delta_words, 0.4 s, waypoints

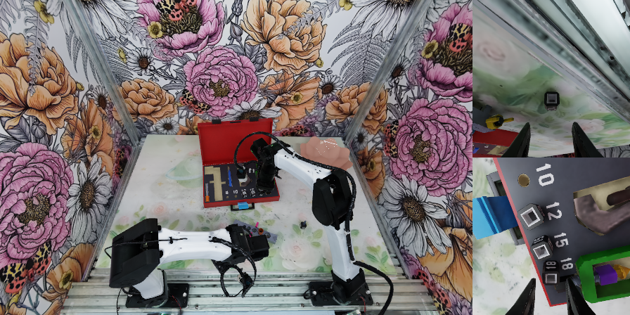R 113 799 514, -12 99 2, 14 0 99, 32. L -34 815 243, -19 96 23, -76 0 -64, 43. Camera 881, 1 76 65, 100 -1 0

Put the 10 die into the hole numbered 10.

R right 0 close 1 L left 4 down 15 away 3 tipaway 0 open 1
